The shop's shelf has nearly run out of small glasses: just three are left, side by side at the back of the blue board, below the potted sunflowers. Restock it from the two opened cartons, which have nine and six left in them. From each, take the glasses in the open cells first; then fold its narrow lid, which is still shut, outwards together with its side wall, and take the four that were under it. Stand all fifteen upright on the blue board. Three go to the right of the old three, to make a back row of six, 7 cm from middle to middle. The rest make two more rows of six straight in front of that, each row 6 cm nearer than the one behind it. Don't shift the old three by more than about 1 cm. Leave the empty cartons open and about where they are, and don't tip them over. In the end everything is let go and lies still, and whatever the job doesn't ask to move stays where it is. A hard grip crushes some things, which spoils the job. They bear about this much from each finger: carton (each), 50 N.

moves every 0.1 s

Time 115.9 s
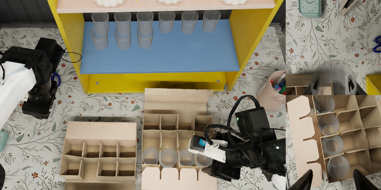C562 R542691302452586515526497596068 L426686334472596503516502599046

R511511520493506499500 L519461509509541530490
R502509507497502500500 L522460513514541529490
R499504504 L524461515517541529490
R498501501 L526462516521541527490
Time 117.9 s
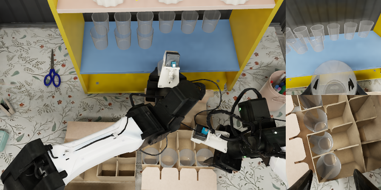C562 R543694306453587514530501596068 L514665355504535594600506493046

L516481505507502494490
L511481503506501493490
L511482503506501493490
L510483502506501494490
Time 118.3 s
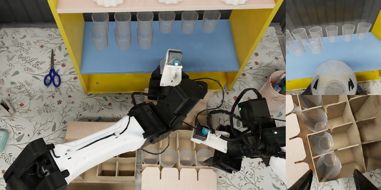C562 R543694306453587514530501596068 L516664356505534594600506492046

L510485502506501494490
L509486502505501494490
L507489501504500495490
L503492501503500497490
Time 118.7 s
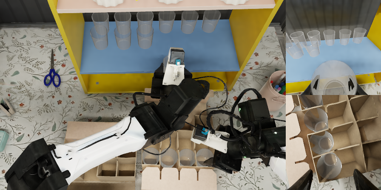C562 R543694305453587514530501596068 L518661356508530595600502491046

L501496501
hold
L498502500
L498502500
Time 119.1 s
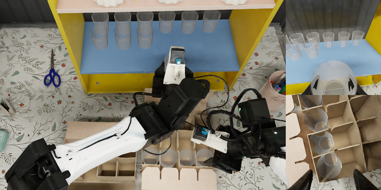C562 R543694305453587514530501596068 L518660357508528596600500491046

L498502500
L498502500
L498502500
L498503500
L498503500
L498503500
L499503500
L499503500
L499503500
L499503500
L499502500
L499502500
R500503505501499500460 L500504510499501501490
R499506510502498500460 L500506520
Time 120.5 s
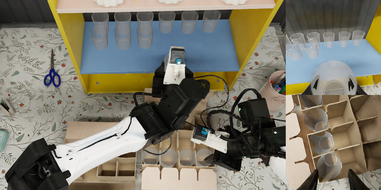C562 R543694305453587513530501595050 L518660357508528596600501491046

R499509512502498500464 L502508534499503501490
R498509513503499501485 L503505547499503499490
R498509511504499501492 L502500554500504498490
R498508510504499501500 L503498554500504497490
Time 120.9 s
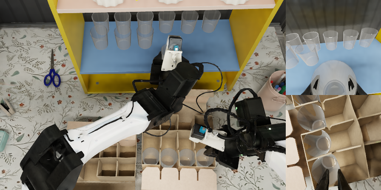C562 R543698307453588511530503595014 L517667372506531595600504493046

R498507510504499501500 L504500550500504498490
R499506510504499501500 L505503547499505499490
R499506508504499500500 L506505539500504499490
R500506505 L506506533500504498490
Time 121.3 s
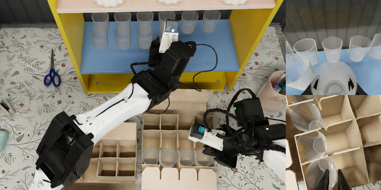C562 R543700308453587513529502596014 L516669386506531595600503493046

R500506502501499500500 L506505524501503498490
R501503504 L507504519501503497490
R501502504 L506502511501503497490
R500501503 L505502507501503497490
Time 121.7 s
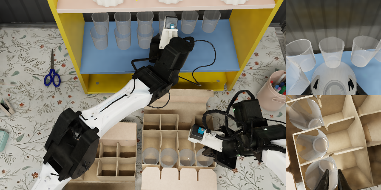C562 R543702308453587512529503596014 L517673392506530595600503493046

R500500503 L504502504500502498490
R500500503 L504502504500502498490
R500499503 L504502504500502498490
R500499503 L504502504
R500499503 L504502504
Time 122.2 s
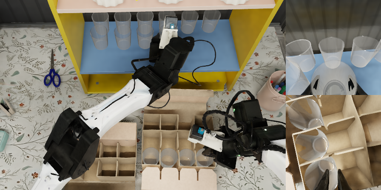C562 R543702308453587512529503596014 L517673392506530595600503493046

R500499503 L504502503
R500499503 L503502503
L502502502
L502502501
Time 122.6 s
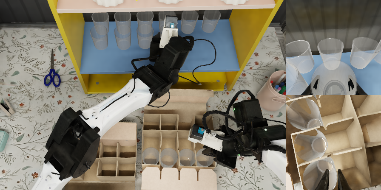C562 R543702309453587513529501596014 L517673393507529595600502492046

L501502500
hold
hold
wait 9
R500499500500500500495 L500501499500500500514
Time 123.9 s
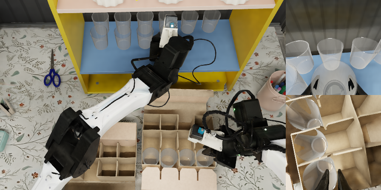C562 R543702309453587513528501596014 L517673393507529595600501492046

R500499501500500500495 L500501499500500500511
R500499501500500500492 L500500489500500500508
R500499501500500500494 L499497479
R500499500500500500495 L498489459
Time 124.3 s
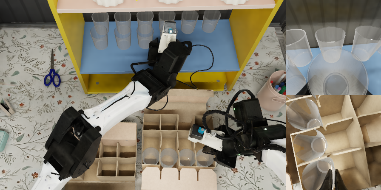C562 R543702309453587513529501596005 L516679391508533594600501491057

R500499500500500500495 L500472442504499499500
R500499500500500500495 L503470423504499499500
R500499500500500499504 L504466416505499498500
L497465421503512496500
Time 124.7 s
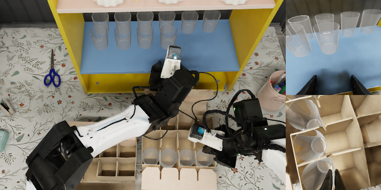C562 R543702309453587513529501596005 L519679366512536592599505486057

L488465429501525493500
R500496499 L476468445499536493500
R500491499 L471469460498543494500
R500483499 L469476466497545497500
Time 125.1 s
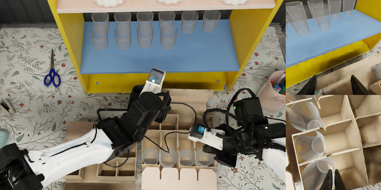C562 R543701309453587513529502596005 L509680348535544582592502460057

R501476498499500499500 L469485464497547500500
R501470497 L470491458497549502500
R501466495 L468495453496550503500
R502463493 L465497450497550504500
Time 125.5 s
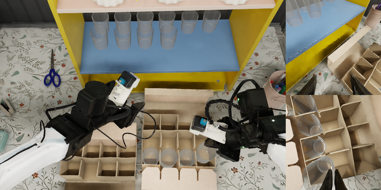C562 R542692311452587513528501596005 L493680341562552559570497429057

R502461491 L462499447497550505500
R508457492495506499500 L460501444498550505500
R514454493493511498500 L459502443499550505500
R527467514496524499500 L458495445502550504500
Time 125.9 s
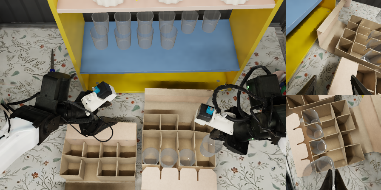C562 R544675312453587516533501594005 L474684329576561522532494406057

R539482535500536500500 L458493446503550504500
R547498544499542499500 L465510462505539505500
R548502550500544499500 L473525477507530505500
R548502554502544499500 L486528488505516502500
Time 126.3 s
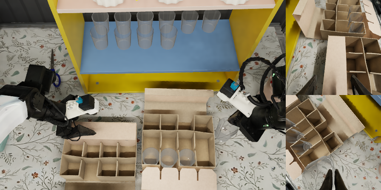C562 R558674323462587530567504574005 L463690324575567499501496400057

R550501555504545498500 L495523497502506500500
R545514554507538498500 L500510499502502499500
R539528552510532498500 L501502500503501498500
R525545538510518498500 L500497500503501498500
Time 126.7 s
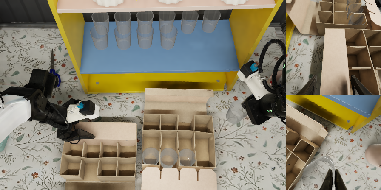C562 R569678335474587542587502549005 L462696323574567496498496400057

R513557524508508497500 L500496498
R507550514506503497500 L500495497
R505539510505502497500 L500495497
R504526507504502498500 L501495497
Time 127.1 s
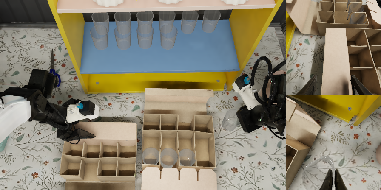C562 R571697336477588542590503544005 L462696324574567497498498400057

R504522503502502498500 L501495497
R504515502 L501495497
R504509503502502498500 L501495498
R504505504502502498500 L501495499
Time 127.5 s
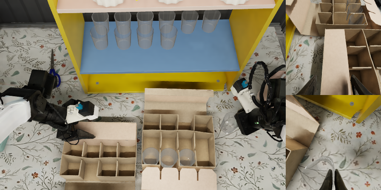C562 R571701336477588541590503544005 L462695324575566497497499400057

R504504504502502498500 L500497499
R504504503502502498500
R504504503502502498500
R503504502
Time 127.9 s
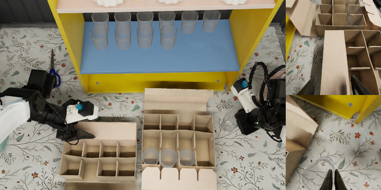C562 R571701336478588543590502543005 L462695323575566497497499400057

R502502502
R501501502
hold
hold
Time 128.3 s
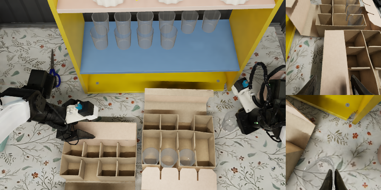C562 R572702337479587544591500542005 L462695323575566497497499400057

hold
hold
L498502500500499500511
L496505499501499500511
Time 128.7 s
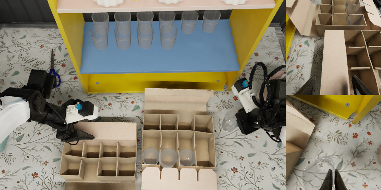C562 R572702337479587544591500542005 L462695323575566497498498400064

L497509500501499500507
L499511502
L501510504
L501511504
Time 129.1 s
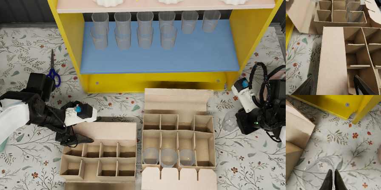C562 R572702337479587544591500542005 L461697322575566498499499400067

L500511502
L500511501
L500509501500500501500
L500508502
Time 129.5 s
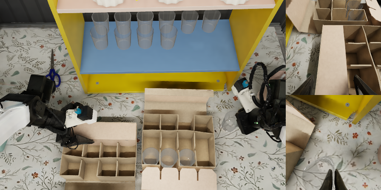C562 R572702337479587544591500542005 L461698322575566498499499400067

L501507502
L500507502
L500507502
L500507501
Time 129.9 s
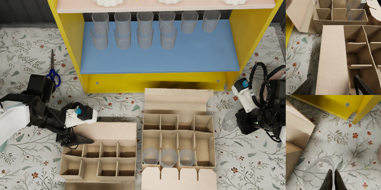C562 R572702337479587544591500542005 L461698322575566499499499400067

L500507501
L500506500
L500504501
L500502500
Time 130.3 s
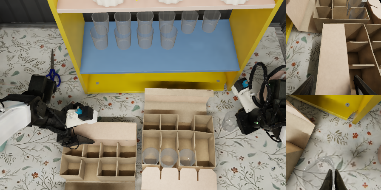C562 R572702337479587544591500542005 L461700322575566498499499400067

hold
hold
R500495497498500500540 L499501500499500500495
R500491495497500501540 L499501500499500500495
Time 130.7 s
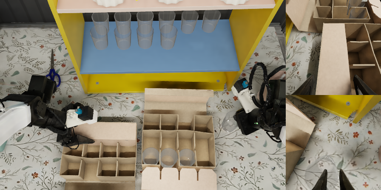C562 R572702337479588543591501542020 L461700323575566499499499400066

R500485496498500500540 L499500500499500500495
R500478500500500500529 L500499500500500500495
R497478503503500500521 L500499500500500500495
R495479502504501500507 L500499501500500500495
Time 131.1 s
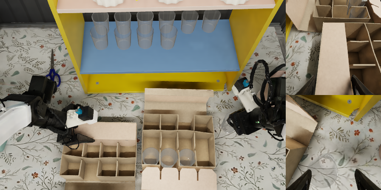C562 R572700335479589540591503542072 L461700322575566498499499400058

R491483501505501500500 L500499499498500500495
R486485500507501501500 L500499498495500500495
R486488505515500504500 L500498496491500500495
R488490511523499506500 L500498494487500500495
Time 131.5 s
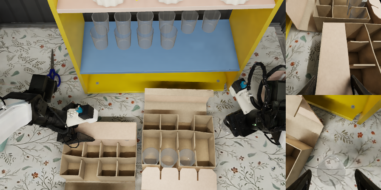C562 R568699334477586545591502542072 L461700323575566496499496400055

R492492519533498510500 L500497491482500500495
R494489528541497512500 L500495489479500500509
R497488528545497513500 L500494489475500499500
R498482528547497512500 L500493487473500499500
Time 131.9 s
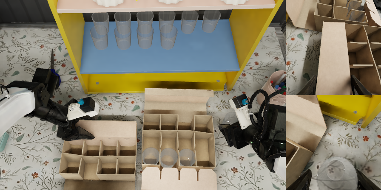C562 R566707333468569565591502542072 L461700324574566487498482402056

R498482525540497510500 L500492487471500499500
R500485520533498508500 L500491486470499499500
R501492513521499506500 L500490486470499499500
R501503504510500504500 L500490486469499499500
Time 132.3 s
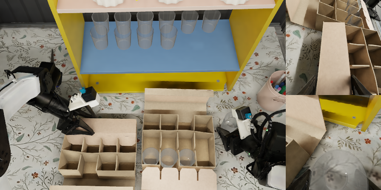C562 R566712334463554576591502542072 L461699326574563476498466406056

R501497505507500502500 L500490486470499498500
R501493506506500501500 L500490487472499499500
R501489507507500500500 L500490486475499499500
R501490506506500500500 L500491487477499499500
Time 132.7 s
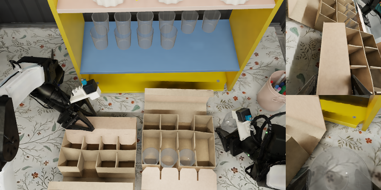C562 R566713334462552577591503542072 L461698328574558466498451413057

R501492505505500500500 L500493488481499499500
R501493504504500500500 L500495490485499499500
R501494503 L500495489487499499509
R501496502 L500495488488499500500
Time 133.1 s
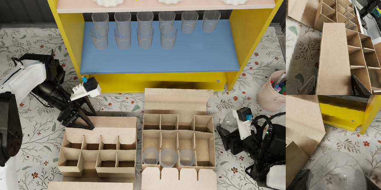C562 R566712335462549578591501542072 L461698328575555462498445416057

R500498501 L500495488489499500500
L500497490491499500500
L500497491492499500500
L500498492492499500500
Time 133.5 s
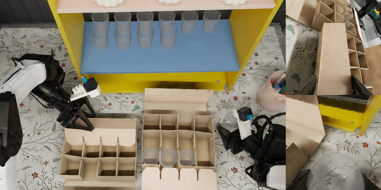C562 R566711335463548579591501542072 L461697327575554461498442418058

L500498493493499500500
L500498493494500500500
L500499494495500500500
L499499494496500501500
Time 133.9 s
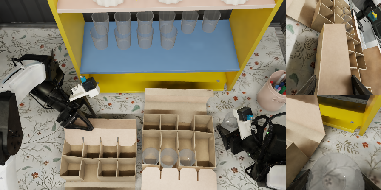C562 R566711335463548579591501542072 L461697327576551460499440420058

L499499495497501501500
L499500496
L499500498
L500500499
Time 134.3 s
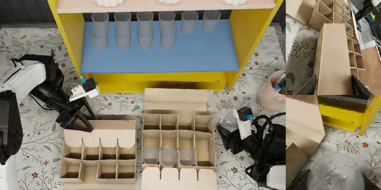C562 R566711335463548579591501542072 L461697326576550458499437422058

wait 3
L500501501500500499500
L500502501500499499500
L500501501498497497500
L500502502496496495500
L500501502493494493500
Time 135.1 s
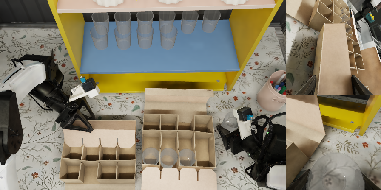C562 R566711335463548579591501542072 L461696325576550458499436423058

L501501502491493491500
L501501501491493491500
L500501500492494492500
L500501498493496495500
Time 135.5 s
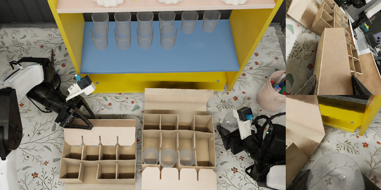C562 R566711335463548579591501542072 L461696327583540461500431428058

L500502497494497496500
L500502496495498497500
L500502496496499498500
L500502495496499498500
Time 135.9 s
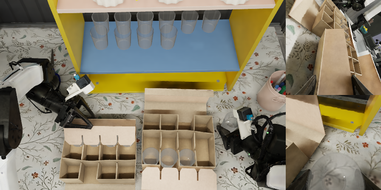C562 R566711335463548579591501542072 L461696327585538462500430429058

L500502495496499498500
L500502495496500499500
L500502495497501500500
L500502495497501501500
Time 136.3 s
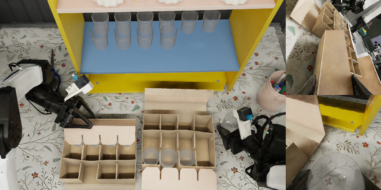C562 R566711335463549579591501542072 L461696328586535464499429430058

L500502495497502501500
L500502495497502501500
R501500500500500500466 L499503499501502502514
R501500500500500500466 L499504503505502503510
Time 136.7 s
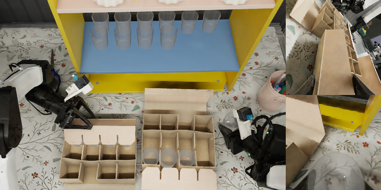C562 R566711335463549579591501542051 L460697327586535463499428430066

R500500500500500500481 L499502502506502503505
R500500500500500500493 L500498504508502503500
R499496495495500501493 L500499508519503505500
R498492489491501502493 L501500513530503506500
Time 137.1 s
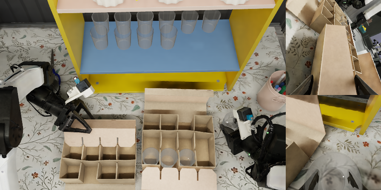C562 R566711334462550578591502542046 L460699325583538460500428431069

R501474487487506502490 L501498519540503506500
R504458490486512502490 L502494526546503506500
R506438497490515500490 L502490534547503506500
R505431499492515500490 L501487539546502506500
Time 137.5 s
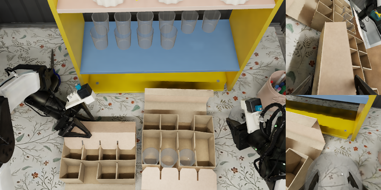C562 R567696333469552579594503535046 L460699324579551467500446416069

R503431503493518500490 L502484544545501505500
R503429508495521499490 L502481546544500503500
R487434526502526499490 L502481551546499503500
R476437542509532499490 L502481555547499502500
